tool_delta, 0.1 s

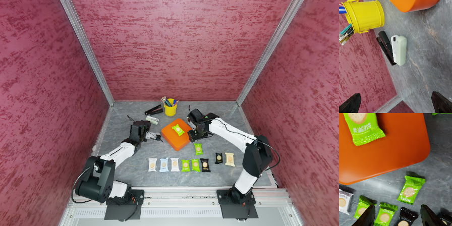R 168 767 436, -8 98 17, 93 1 37, 58. L -144 767 513, 15 55 82, -26 82 -50, 91. Camera 893, 1 77 64, 100 -1 0

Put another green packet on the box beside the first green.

R478522504495505514501 L500500500500500500501
